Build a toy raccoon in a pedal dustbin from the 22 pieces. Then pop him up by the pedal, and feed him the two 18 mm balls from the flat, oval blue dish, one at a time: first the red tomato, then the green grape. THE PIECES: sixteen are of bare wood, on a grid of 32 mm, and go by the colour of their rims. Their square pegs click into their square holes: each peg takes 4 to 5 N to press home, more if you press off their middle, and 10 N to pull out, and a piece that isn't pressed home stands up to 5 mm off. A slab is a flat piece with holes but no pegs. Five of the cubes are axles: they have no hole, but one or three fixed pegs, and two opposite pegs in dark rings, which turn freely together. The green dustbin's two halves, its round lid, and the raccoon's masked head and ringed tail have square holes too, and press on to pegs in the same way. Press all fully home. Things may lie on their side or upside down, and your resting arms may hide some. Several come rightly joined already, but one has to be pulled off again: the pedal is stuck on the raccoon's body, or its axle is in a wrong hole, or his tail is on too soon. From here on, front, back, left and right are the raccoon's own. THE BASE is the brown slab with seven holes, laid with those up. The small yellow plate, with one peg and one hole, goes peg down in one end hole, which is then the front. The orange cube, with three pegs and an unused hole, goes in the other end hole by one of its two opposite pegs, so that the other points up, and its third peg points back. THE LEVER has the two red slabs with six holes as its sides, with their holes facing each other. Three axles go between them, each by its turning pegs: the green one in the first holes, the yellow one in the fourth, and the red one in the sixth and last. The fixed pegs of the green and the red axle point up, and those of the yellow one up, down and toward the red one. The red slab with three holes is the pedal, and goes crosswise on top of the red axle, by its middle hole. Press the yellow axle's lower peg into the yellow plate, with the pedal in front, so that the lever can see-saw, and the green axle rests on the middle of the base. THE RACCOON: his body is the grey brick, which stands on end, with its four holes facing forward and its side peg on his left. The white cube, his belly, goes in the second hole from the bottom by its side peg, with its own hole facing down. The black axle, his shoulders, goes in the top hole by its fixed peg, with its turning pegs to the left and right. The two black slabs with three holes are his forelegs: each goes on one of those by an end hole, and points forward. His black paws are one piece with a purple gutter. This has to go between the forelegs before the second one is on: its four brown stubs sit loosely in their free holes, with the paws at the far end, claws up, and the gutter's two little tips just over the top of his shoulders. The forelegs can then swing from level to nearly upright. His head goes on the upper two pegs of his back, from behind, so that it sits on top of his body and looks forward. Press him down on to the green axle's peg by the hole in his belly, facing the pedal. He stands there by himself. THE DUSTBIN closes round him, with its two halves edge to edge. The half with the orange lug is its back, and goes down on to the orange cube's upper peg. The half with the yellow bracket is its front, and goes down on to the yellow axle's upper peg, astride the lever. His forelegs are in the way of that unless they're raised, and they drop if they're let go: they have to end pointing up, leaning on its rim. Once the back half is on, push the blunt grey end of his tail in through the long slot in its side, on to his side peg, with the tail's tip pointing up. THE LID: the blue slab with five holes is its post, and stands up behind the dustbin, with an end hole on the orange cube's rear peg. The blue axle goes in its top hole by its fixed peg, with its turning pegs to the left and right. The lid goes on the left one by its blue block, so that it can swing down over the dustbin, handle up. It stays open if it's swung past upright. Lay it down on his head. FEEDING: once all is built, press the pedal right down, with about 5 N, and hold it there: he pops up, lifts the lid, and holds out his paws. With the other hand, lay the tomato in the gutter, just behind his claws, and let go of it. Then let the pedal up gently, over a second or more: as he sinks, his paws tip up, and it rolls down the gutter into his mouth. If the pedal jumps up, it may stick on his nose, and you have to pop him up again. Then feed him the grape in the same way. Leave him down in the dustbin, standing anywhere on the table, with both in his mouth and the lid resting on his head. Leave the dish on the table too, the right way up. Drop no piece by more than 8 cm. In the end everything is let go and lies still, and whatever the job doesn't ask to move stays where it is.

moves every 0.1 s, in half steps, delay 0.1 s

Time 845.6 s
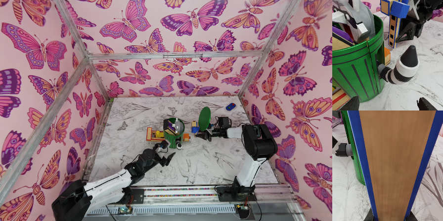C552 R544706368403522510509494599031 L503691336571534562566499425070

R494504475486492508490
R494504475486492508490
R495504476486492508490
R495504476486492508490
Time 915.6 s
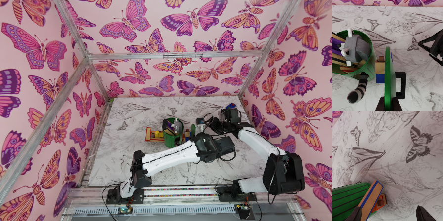C552 R563692373457574552575561475063 L535659339499565576600499502009

R484506476475544527500 L533536479488504493492
R484506476475546527500 L532534480488504493492
R484508476474546525500 L532534480488504493492
R484510474474546525500 L533534479488504493492
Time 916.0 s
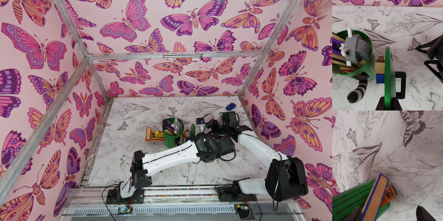C552 R560694368456575549559565452063 L535659339499565576600499502009

R486510475474546525500 L532536480488504493492
R489512476476544524500 L532536480488504493492
R488512481477542522500 L532536480488504493492
R489512485479540519500 L533536479488504495492
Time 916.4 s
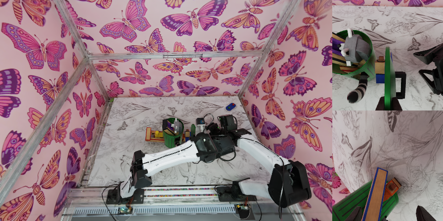C552 R557696362456577547539563433063 L535659339499565576600499502009

R488512489482538516500 L532536480488504495492
R489512493484536515500 L532534480488504495492
R491516497487532512500 L528530483488504493492
R490516503491528511500 L528530481488504493492
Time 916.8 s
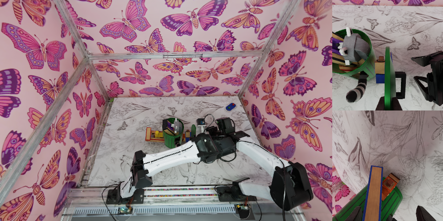C552 R555699358457579544521556420063 L536659339499565576600499502009

R492508509498520507500 L528530481488504493492
R492506515502516506500 L528530481488504493492
R491506517503514503500 L526528482488504493492
R489510518503514503500 L526530482488504495492
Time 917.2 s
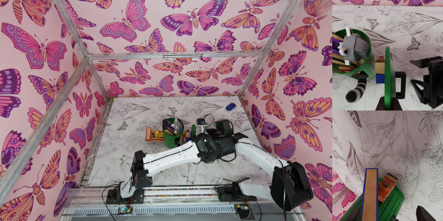C552 R554701357457579543512552415063 L536659339499565576600499502009

R491508517502510501500 L524530482488504495492
R491512517502510501500 L523530485489504497492
R491516519502508499500 L521528485489502497492
R491518517502508499500 L521528485489502497492
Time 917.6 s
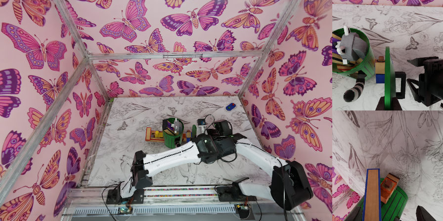C552 R553702357457579544506551414063 L537660339500565576600497502009

R495514516503506497500 L519526486489504497492
R496508516503504497500 L518522484489504497492
R498504515505502496500 L516520485488504495492
R498504515505502496500 L516518485488504495492
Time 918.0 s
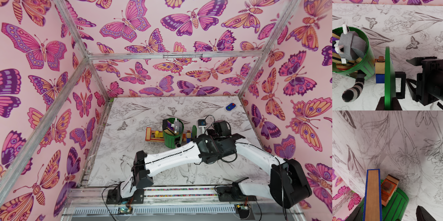C552 R552703357457579544503550413063 L537661339500565576600498502009

R498504515505502496500 L516520485488504495492
R498504515505502496500 L516518485489504497492
R498504515505502496500 L516518485489504497492
R498504513505502496500 L516518485489504497492
R497504511 L516518485489504497492
R499502509 L516518485489504497492
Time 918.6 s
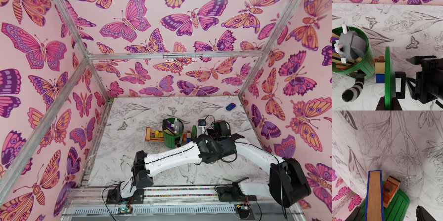C552 R552704358458579545503551414063 L537661339500566575600498502008

R500502506 L515516487491502497492
R499502504 L510514491493502498492
R499502504 L506510492493502498492
R499502504 L504510493493502498492
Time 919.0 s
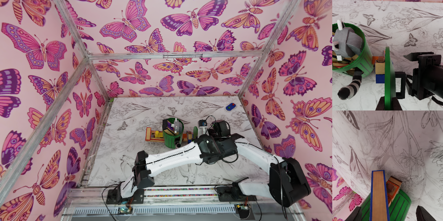C552 R552704359458578546503552414063 L538662338501567574600497502008

R499502502 L504510493495502497492
R499502502 L504510493
R499502502 L504510493
R499502502 L501508491
L500508492
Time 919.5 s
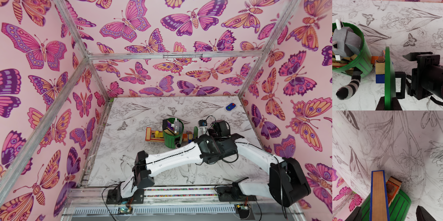C552 R552704359458579546503552414063 L539662338501567574600496502008

L500508492
L500508492
L500508492
L500508492
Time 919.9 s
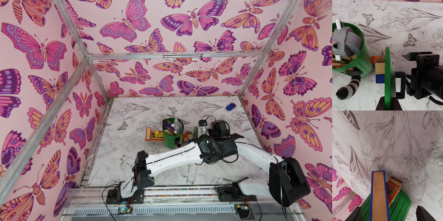C552 R552704359459579546503552415062 L539662338501567574600496502008

L500508492
L500508492
L500506492
L500502492
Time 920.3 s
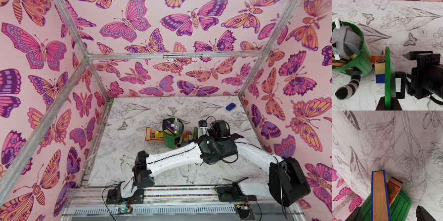C552 R552704359459578546503552415062 L539663338501567574600496502008

L500500494
L498500494
L498500492
L498498492
L498498494
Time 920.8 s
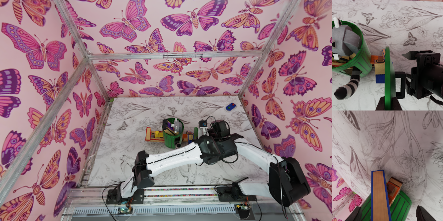C552 R552704359459579546503552415062 L539663338501567574600496502008

R514494504506496498500 L498498494
R527488506513492496500 L498498494
R542480508523486493500 L498498494
R552466511533482492500 L498498494
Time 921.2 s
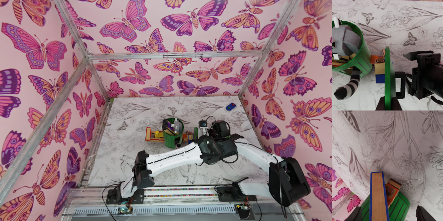C552 R554705359460579547506553416062 L539663338501567574600496502008

R556452512543474489500 L498498494
R556446512548470485500 L500496492
R553448511551468482500 L501494491500502500492
R549450508553466482500 L503490491504504499492
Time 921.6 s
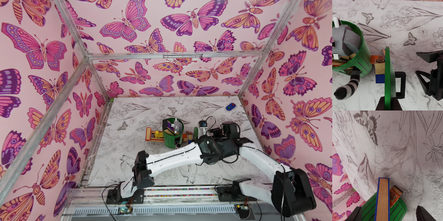C552 R564700361461572557515566426062 L539663338501567574600496502008

R517454520544466499500 L507486489508506498492
R490456535536466516500 L510484491512506498492
R457464543523468533500 L510480493514506498492
R441472541511472543500 L511476496518506499492
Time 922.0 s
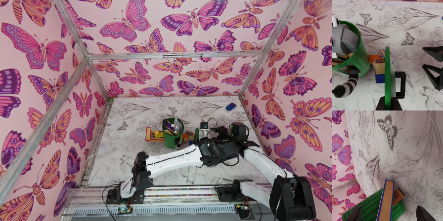C552 R568697363454563563523577440062 L541663336504566575600495499008

R438472538503478545500 L510472499520506498492
R443464538501482546500 L509466503524506497492
R458454534507488536500 L507464508522502495492
R462452533506488534500 L505460511524502495492
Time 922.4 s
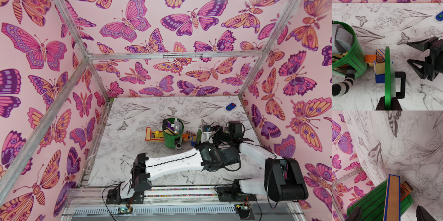C552 R562701366439557556515577438062 L543663333507564577600496495008

R464456528506488532500 L505458515526500496492
R470462524504488526500 L501458518526498496492
R471466521503488524500 L500454519526498496492
R472464519503490522500 L496454522526496496492
